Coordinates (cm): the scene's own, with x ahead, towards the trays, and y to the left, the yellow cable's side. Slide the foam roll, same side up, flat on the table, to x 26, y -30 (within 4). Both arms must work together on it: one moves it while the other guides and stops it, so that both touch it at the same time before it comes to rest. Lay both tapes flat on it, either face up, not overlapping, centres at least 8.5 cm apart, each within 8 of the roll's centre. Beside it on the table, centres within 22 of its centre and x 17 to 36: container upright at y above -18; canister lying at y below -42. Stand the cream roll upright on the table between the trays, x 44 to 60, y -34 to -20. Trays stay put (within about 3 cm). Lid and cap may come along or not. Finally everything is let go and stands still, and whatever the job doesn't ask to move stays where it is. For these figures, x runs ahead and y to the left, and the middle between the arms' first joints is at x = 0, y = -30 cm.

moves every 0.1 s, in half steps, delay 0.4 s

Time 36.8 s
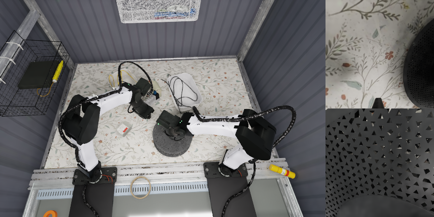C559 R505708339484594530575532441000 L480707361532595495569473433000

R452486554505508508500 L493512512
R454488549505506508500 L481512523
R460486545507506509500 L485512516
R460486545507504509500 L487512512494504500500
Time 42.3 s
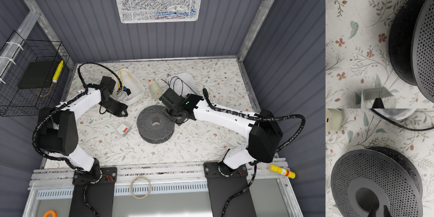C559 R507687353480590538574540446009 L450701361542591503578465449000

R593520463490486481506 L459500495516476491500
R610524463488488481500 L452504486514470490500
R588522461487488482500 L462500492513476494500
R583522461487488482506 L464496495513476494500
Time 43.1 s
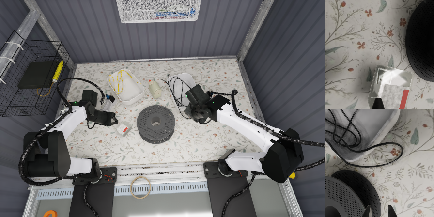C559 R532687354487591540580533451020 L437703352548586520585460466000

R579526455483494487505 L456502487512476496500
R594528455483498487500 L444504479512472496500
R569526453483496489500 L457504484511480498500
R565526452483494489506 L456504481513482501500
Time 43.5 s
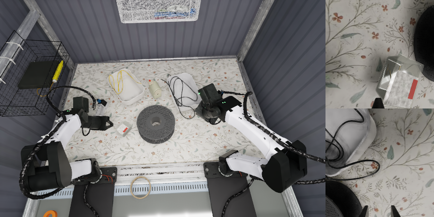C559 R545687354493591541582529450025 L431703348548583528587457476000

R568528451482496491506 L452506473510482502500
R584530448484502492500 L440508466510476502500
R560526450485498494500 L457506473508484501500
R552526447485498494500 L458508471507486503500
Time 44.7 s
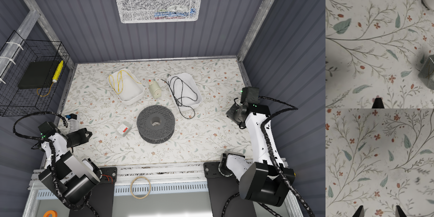C559 R584689350514591539574517435033 L406704336532577555590457507000

R531530435492512499500 L441504465499488515500
R540528428493518497500 L426502459499482515500
R537526431495522496500 L422500453497484518514
R528526438495522496500 L422500447494484521506
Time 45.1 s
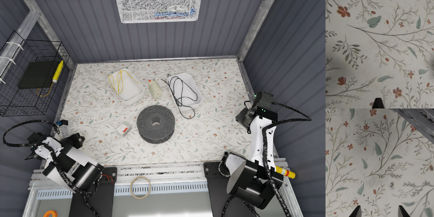C559 R595690344521591536568512428039 L397705330523578558590460518000

R522526442495522496500 L428500443494486521500
R519526445496524494500 L438500433490488522500
R519526445494526493500 L446500422486490520507
R515524448494528493500 L457500417482492519507
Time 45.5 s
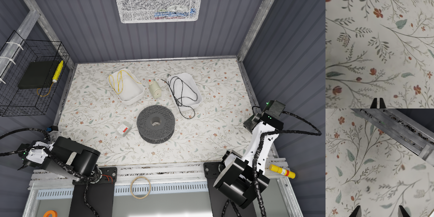C559 R605691334531590531558508419039 L386706323512578561589464529006

R515522450494530493506 L470500410481492516515
R513524449496532494506 L485500404479492516512
R511524449496534494500 L496500404478492513506
R508524450498536495500 L508496407477492509512
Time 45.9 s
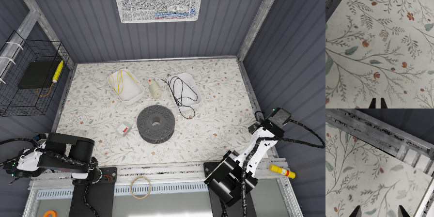C559 R611692327540588526546505411039 L376705314498579561588472539007

R510522452498536493500 L515494405476490508512
R508522452498538495500 L518492406476488506506
R508522452497538492506 L522492408478488502512
R505522453497540492506 L523492406478486500512
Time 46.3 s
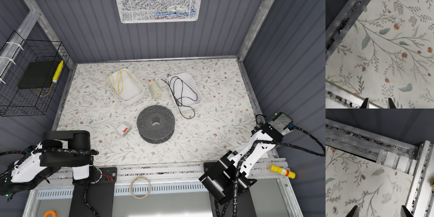C559 R616693321549585518532502405044 L372704300486582555585482549023

R503522452497538492500 L524494409479486499507
R504520450497540490500 L525496411481486495513
R504520450497540490500 L525496411481488493513
R504520450497540490500 L525496411484488492506
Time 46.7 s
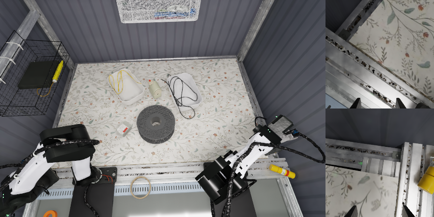C559 R619694316556582509516501401048 L372701285476586546580491560040

R505520448498540489506 L526494409485492490512
R505520448496540488506 L528494410486494491512
R504520450496540488500 L528494414487496489506
R504522450496538488500 L528498421489498489512
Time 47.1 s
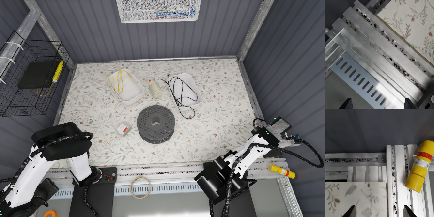C559 R622694311562579499499500400050 L374700270470588536572497569055

R503526452495536490500 L527502433492502488512
R500528455495532492500 L526504442493504489506
R499524463496526494500 L527504452493504489500
R496520466496524494500 L525504462495504490500
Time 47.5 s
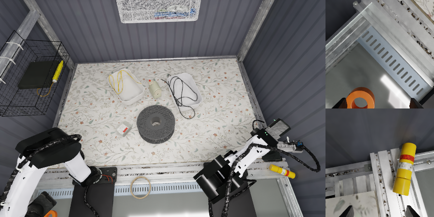C559 R624695306565575489484500401055 L375698257468590530568500574067

R493518474497518497500 L524504477497502490500
R490526475496514499500 L521510484497502490500
R488532476496512500500 L519514488499502491500
R487536473495512502500 L520518486499500491500
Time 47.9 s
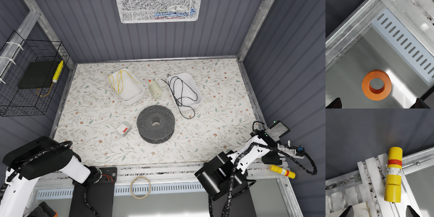C559 R626697301567571479469501405055 L376698246469591526568502574078

R488534476496512500500 L519520484497500490500
R490532477496512500500 L518520481495500492500
R490532477496512500500 L516520480495500492500
R489528479496510500500 L515518482497500492500
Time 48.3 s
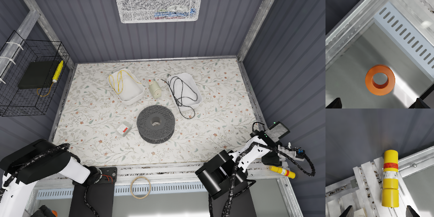C559 R627698300568569475464502407055 L377699244470592527569501573078

R486524482496508500500 L516514487497500492500
R485518484495506502500 L517510489497500492500
R485518484495506502500 L516508491496500494500
R482518485496506505500 L516506491497498492500
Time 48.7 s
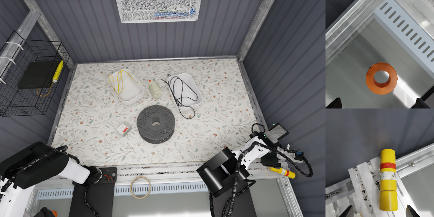C559 R628700299568568473461502408055 L377700242471592527569501573078

R482518485496506505500 L515506493497498492500
R482518485496504505500 L515506493497498492500
R482518485494504504500 L515506493497498492500
R482518485494504504500 L515506493497498492500
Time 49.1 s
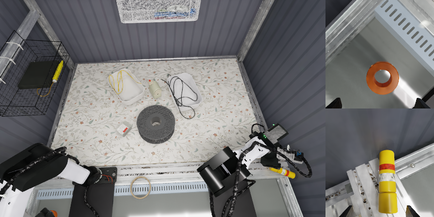C559 R628701298568567472460503409055 L377701242471592527569501572078

R482518485494504504500 L515506493497498492500
R482518485496504505500 L515506493497500492500
R482518485496504505500 L513506494498500495500
R483516487496504505500 L510504497
R485514490496502505500 L507504498
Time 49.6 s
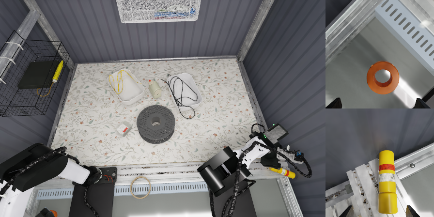C559 R628701298568567471459503409055 L378701242471592526569501572078

R485514488496502505500 L507504498
R485514488496502505500 L506504500
R485514488496502505500 L506504500
R485514490496502505500 L506504500
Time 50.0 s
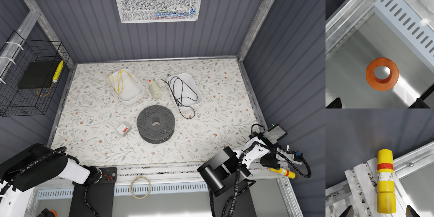C559 R628701298568567471459502409055 L379702241472593525569501572078

R485514490496502505500 L506504500
R485514490496502505500 L506504500
R485514488496502505500 L504504501
R485514488496502505500 L504502501
R487512489
R488510491
R488510491
R488510491 L501502503
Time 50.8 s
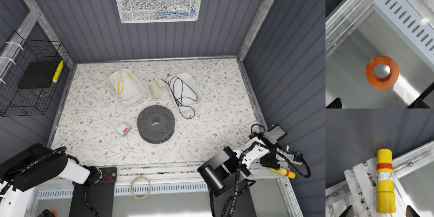C559 R628702297568567470458502409055 L379702241473593525569501572078

R501524485495500502500 L497518507
R514538480 L493536512
R533556474494496498500 L487554518
R550562481498490495500 L478564517
R548540497501486492500 L477548510
R554518510505484487500 L477538504
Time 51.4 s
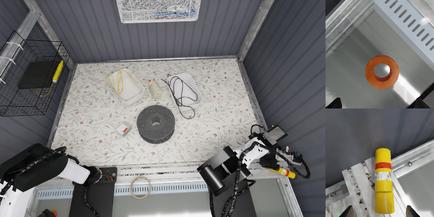C559 R628702297568567470458502409055 L379702241473593525569501572078

R548512510504486489500 L478532500495496502500
R542508507506488489500 L481528504
R531508510505490491500 L485524505
R521500512505490491500 L487514499
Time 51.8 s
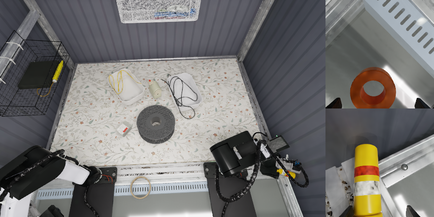C559 R632714290564568465455496411055 L378712244475593527570499572078

R511500511504492495500 L489508500
R503502508503492499500 L492504503
R500504506502494501500 L493504506
R497506507502494501500 L493504506
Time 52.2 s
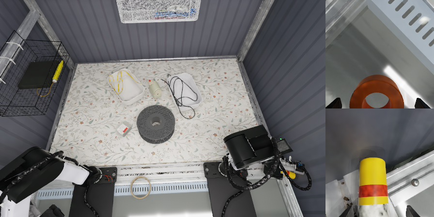C559 R637716290566567466457497410055 L377715245474593525569500572078

R495506507504494501460 L495504509503500499460
R495506507504494501460 L495502509503500499460
R495506507503494503464 L495502509503500499460
R496506505501496503473 L495502507503498499460
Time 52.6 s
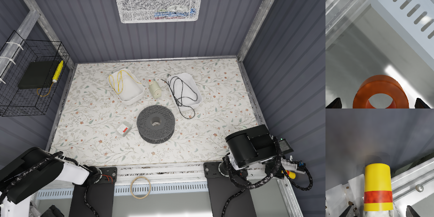C559 R638715290569565467458499409055 L376716244473593524569501573078

R496506505501496503473 L495502507503498499460
R496506505501496503473 L495502507503498499460
R486492510 L499488504
R473478515 L504474500
